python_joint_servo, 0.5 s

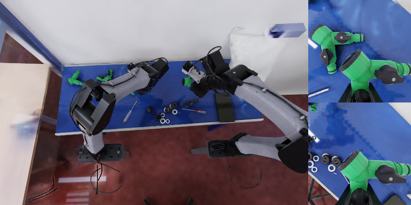R joints 29 80 63 -50 -6 -15, 270 -133 151, 28 29 -91, 72 -70 0, 22. L joints -42 112 79 -52 -22 -83, 326 106 60, 32 23 -92, 65 -76 3, 22. Camera -19 53 802, 32 -1 -95, -3 -100 0
right.servo_j([0.509, 1.390, 1.100, -0.864, -0.107, -0.266])
right.gripper.move(0.022)
left.servo_j([-0.739, 1.957, 1.386, -0.904, -0.385, -1.440])
left.gripper.move(0.022)

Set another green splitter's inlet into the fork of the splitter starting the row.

right.gripper.move(0.000)
left.servo_j([-0.746, 2.016, 1.424, -0.954, -0.424, -1.538])
left.gripper.move(0.000)
